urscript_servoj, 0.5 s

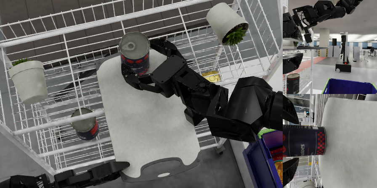R joints -46 -36 84 -86 112 -2 25, 594 -34 98, 78 43 -46, -47 88 2, 82. L joints -34 35 -80 -48 -81 -41 68, 333 59 49, 5 -100 -1, -4 0 -100, 28. Camera 153 70 1093, 31 -9 -95, -28 -96 0
servoj([-0.8052, -0.6363, 1.4616, -1.5054, 1.9566, -0.0315, 0.4389]) # right
rq_move(27) # right
servoj([-0.6019, 0.6077, -1.3994, -0.8409, -1.4202, -0.7175, 1.1836]) # left
rq_move(177) # left

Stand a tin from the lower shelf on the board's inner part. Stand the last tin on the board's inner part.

servoj([-0.7987, -0.7066, 1.4623, -1.6140, 1.9468, -0.0470, 0.4753]) # right
rq_move(0) # right
servoj([-0.6018, 0.6135, -1.4012, -0.8393, -1.4238, -0.7174, 1.1943]) # left
rq_move(2) # left
